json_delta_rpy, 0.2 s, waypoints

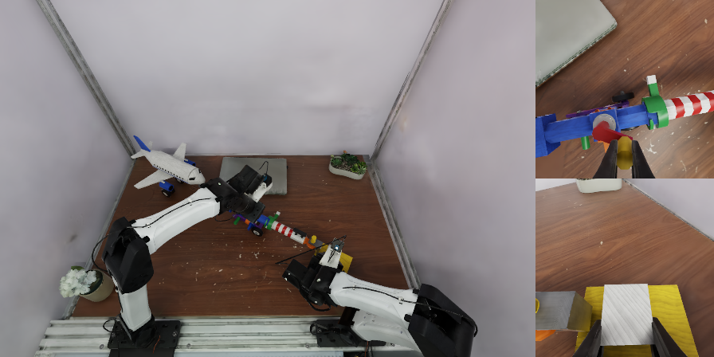R 202 -266 83, 74 -43 -53, -50 -86 0, 40. L 342 -22 160, 37 -31 -87, -65 -76 0, 14. Camera -120 -53 896, 63 -1 -78, -1 -100 1

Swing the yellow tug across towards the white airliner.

{"right": {"position": {"x": 0.7, "y": 0.3, "z": -0.3}, "rotation": {"roll": 0.3, "pitch": 0.3, "yaw": 0.5}, "grip": 0.27}, "left": {"position": {"x": -2.3, "y": 18.6, "z": 1.1}, "rotation": {"roll": -0.4, "pitch": -0.6, "yaw": 0.0}, "grip": 0.14}}
